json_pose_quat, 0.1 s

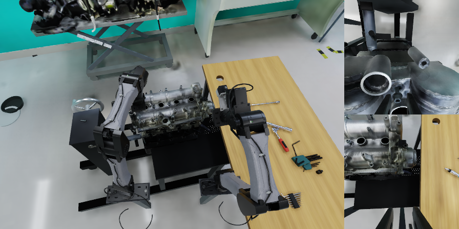R 230 -203 326, 59 7 -81, 12 -99 0, 27. L 364 157 209, 14 12 -98, 97 18 16, 22. Camera -148 4 981, 51 -2 -86, -7 -100 -2
{"right": {"position": [0.230, -0.203, 0.326], "rotation": [0.019, -0.948, -0.058, -0.311], "gripper": 0.027}, "left": {"position": [0.364, 0.157, 0.209], "rotation": [0.015, 0.634, 0.767, 0.094], "gripper": 0.022}}

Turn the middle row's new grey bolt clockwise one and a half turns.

{"left": {"position": [0.365, 0.157, 0.209], "rotation": [0.014, 0.635, 0.766, 0.095]}}
